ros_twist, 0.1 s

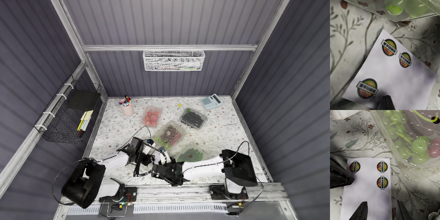R 164 49 60, 68 22 -70, 34 -94 3, 34. L 184 121 15, 11 -64 -76, -53 -69 50, 0. Camera -118 47 879, 64 -1 -77, -2 -100 0

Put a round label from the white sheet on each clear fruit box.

right_twist: {linear: {x: 0.051, y: 0.006, z: -0.052}, angular: {x: 0.04, y: 0.01, z: 0.03}}
right_gripper: {position: 0.035}
left_twist: {linear: {x: 0.000, y: 0.000, z: 0.000}, angular: {x: 0.00, y: 0.00, z: 0.00}}
left_gripper: {position: 0.000}
